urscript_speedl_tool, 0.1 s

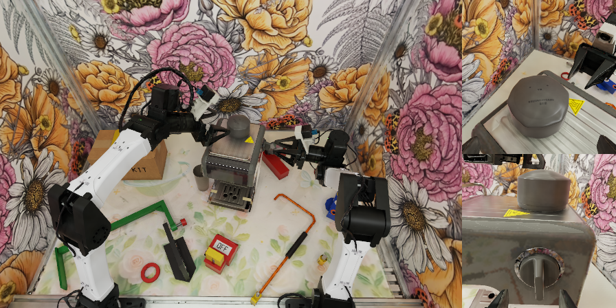R 153 649 564, -97 0 25, 25 -2 97, 41. L -40 544 575, 84 38 40, 43 -1 -90, 95. Camera 883, 0 77 64, 100 1 0

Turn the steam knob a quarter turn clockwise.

speedl(in_tool([-0.003, 0.003, 0.031, 0.00, 0.00, 0.00]), a=5) # right
rq_move(148) # right
speedl(in_tool([0.000, 0.000, 0.000, 0.00, 0.00, 0.00]), a=5) # left
rq_move(0) # left
